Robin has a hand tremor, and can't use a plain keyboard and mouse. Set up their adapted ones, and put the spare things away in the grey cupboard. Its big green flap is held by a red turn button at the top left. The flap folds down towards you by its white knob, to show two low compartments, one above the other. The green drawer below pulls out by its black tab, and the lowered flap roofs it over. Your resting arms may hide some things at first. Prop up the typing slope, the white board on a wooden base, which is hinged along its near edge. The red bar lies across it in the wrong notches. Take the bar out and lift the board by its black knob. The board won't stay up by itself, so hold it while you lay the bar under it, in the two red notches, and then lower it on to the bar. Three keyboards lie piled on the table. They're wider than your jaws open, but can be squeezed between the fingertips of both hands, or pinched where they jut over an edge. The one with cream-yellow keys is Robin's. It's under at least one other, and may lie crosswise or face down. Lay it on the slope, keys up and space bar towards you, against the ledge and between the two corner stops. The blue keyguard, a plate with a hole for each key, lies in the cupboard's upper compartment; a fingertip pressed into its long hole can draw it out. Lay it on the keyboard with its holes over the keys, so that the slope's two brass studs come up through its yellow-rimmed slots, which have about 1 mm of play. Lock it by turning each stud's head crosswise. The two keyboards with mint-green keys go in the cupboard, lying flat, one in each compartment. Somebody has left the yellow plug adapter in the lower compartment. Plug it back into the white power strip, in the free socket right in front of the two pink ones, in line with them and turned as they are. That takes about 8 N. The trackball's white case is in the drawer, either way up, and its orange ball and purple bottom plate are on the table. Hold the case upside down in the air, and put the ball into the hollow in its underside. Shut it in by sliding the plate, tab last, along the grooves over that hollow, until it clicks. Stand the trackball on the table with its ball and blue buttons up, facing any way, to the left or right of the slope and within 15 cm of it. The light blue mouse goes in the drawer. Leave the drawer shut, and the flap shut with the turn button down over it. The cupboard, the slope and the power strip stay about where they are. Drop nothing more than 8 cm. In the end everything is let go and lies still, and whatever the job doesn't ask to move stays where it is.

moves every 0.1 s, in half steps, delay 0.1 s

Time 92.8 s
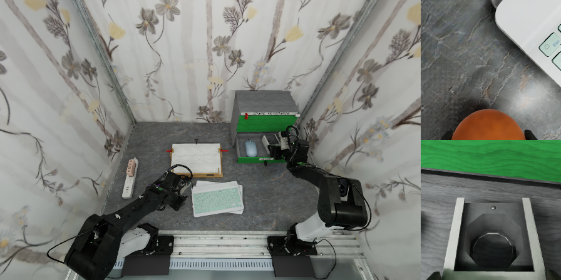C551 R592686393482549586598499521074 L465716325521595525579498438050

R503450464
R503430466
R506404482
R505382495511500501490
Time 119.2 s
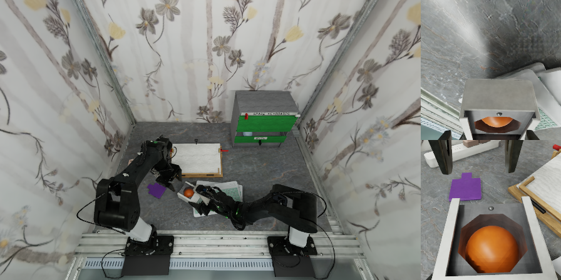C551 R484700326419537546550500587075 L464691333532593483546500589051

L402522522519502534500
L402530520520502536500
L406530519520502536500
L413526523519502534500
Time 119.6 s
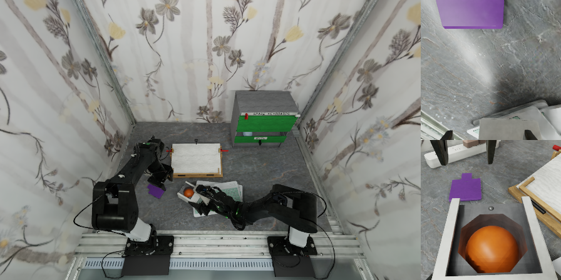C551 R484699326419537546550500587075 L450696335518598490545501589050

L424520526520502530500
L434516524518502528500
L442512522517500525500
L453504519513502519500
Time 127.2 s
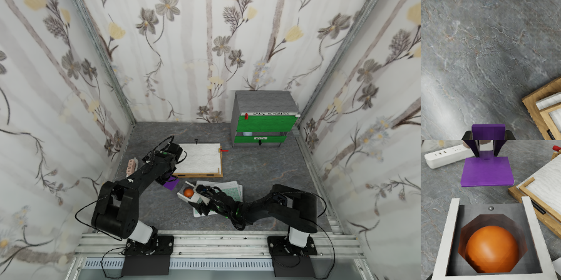C551 R484699326419537546550500587075 L443699347465591521550500586023

L515484496503494505490
L508484498503494505490
L506484498503494505490
L506482498503496505490
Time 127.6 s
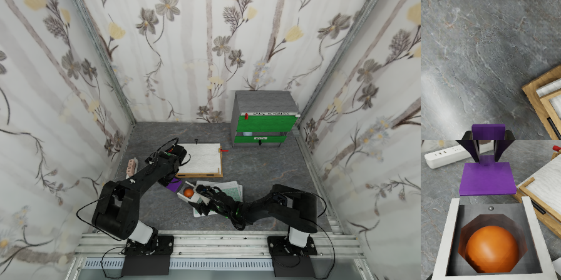C551 R484699326419537546550500587075 L446699345465591520550500587023

L510484497503496505490
L512484497503496503490
L506484500503496503490
L501484502503496505490
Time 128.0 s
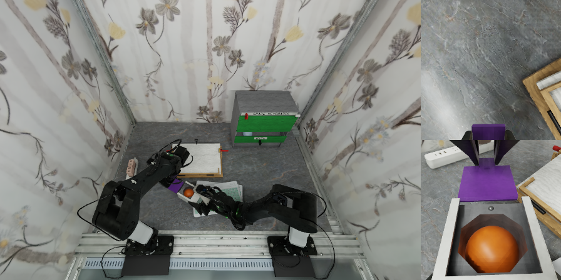C551 R484699326419537546550500587075 L449699344465591520550500587023

L497484505503496505490
L497484505503496505490
L495484505503496503490
L495484505
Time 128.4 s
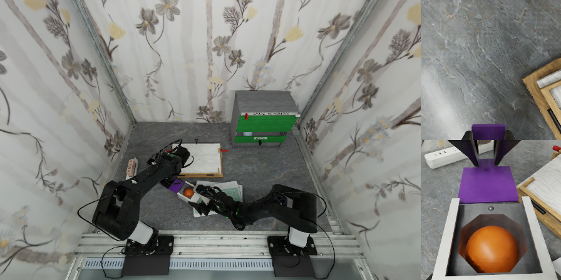C551 R484699326419537546550500587075 L449698344464591520549500587023

L497486505
L497490503
L498496501
hold
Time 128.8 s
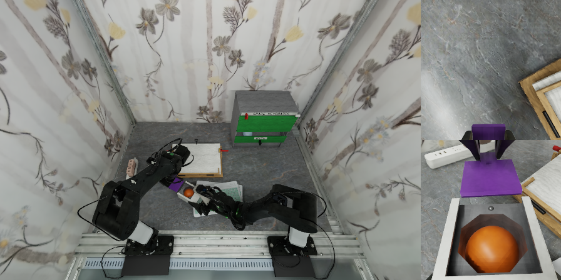C551 R484699326419537546550500587075 L448696345463590521548499588023

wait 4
L502500499
L504502499
L506502498
L507502496
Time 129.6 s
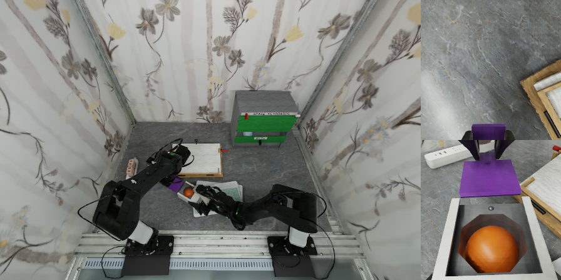C551 R484699326419537546550500587075 L448696344463590521548500588023

L509502496
L509502494
L509502494
L508502492
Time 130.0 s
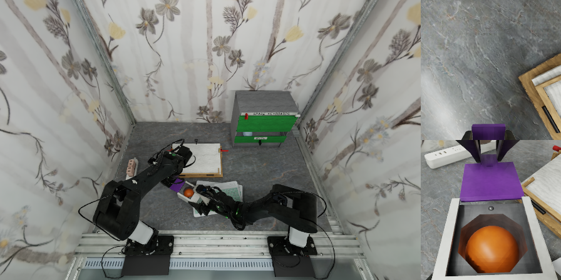C551 R484699326419537546550500587075 L450697344463590522549499587023

L510502491
L510502491
L507502494
L503502497
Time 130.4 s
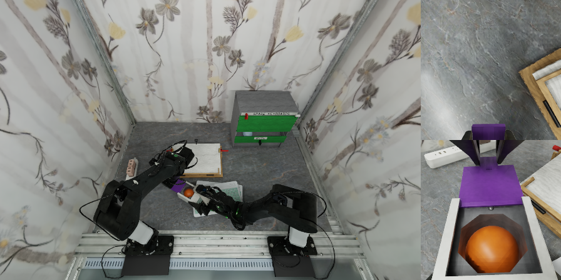C551 R484699326419537546550500587075 L452697343463590521549499587023

hold
hold
hold
L507500496500502500490
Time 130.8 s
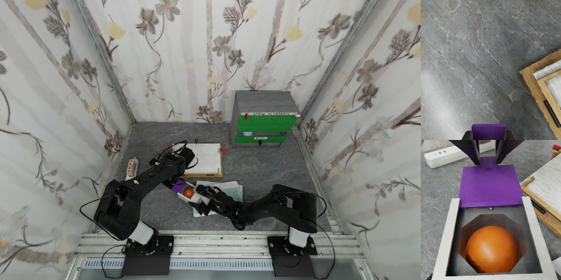C551 R484700326419537546550500587075 L452697343462590521548500588023

L515500494498506501490
L523500492498506501490
L524500490
L525500485
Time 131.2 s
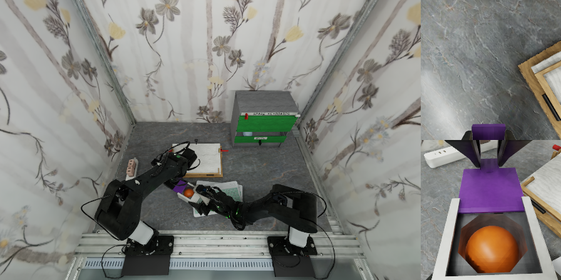C551 R484700326419537546550500587075 L454697342462590522550500586023

L525500483
L526500483
L526500483
L517500487498498501514
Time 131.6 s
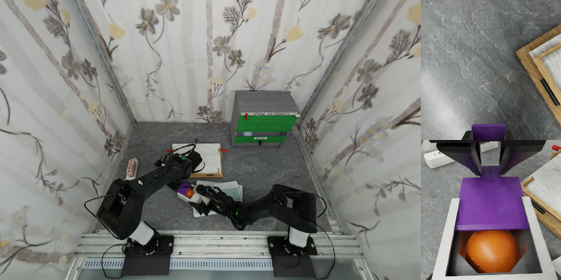C551 R484699326420537546550500587075 L458696340462590522551500586023

L508500492498498501510
L501500496500498500508
L497500495
L497500495
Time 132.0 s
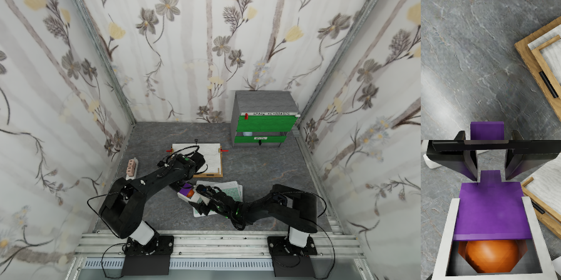C551 R484699326420537546550500587075 L460696339462590523551500586033

L497500495
L497500495
L498504494491500488500
L500508494485498475500
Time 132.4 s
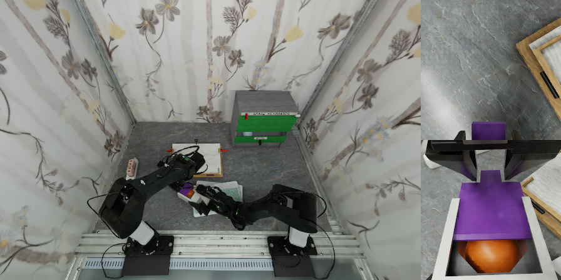C551 R484699326420537546550500587075 L460696339462590522551500586032

L507512494480496464500
L511512495479496458500
L523508494480500456500
L530504494484504455500
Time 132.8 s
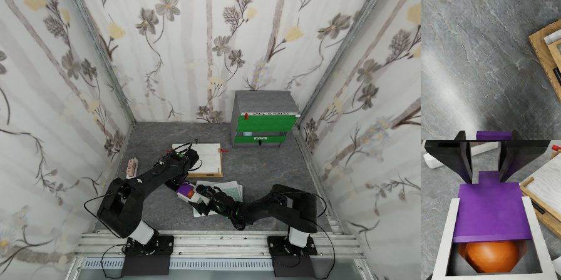C551 R484699326419537546550500587075 L459698338472595511546503588032

L540500494486504454500
L546496492486506456500
L547496492487506458500
L547494492487504458500
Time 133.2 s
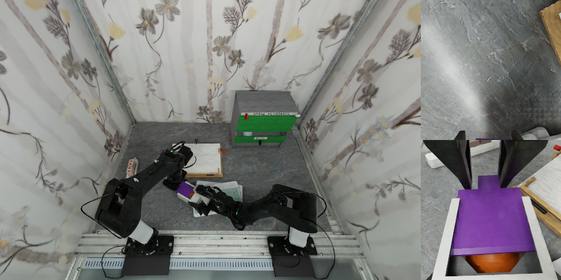C551 R483699326419537546549500587075 L462700336490600501547503588032

L545492490490504463500
L547492490492504471500
L544492488493506475500
L543492489494504477500
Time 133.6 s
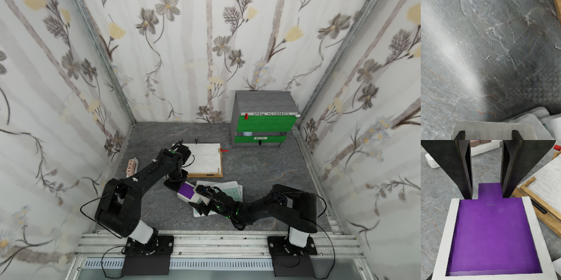C551 R483699326419537546549500587075 L465700334499600497547503588032

L541492489494504477500
L541492489494504479500
L530490494497504480500
L523490500497502480500
L518490504497502482500
L518490504497502482500
L514490505498502484500
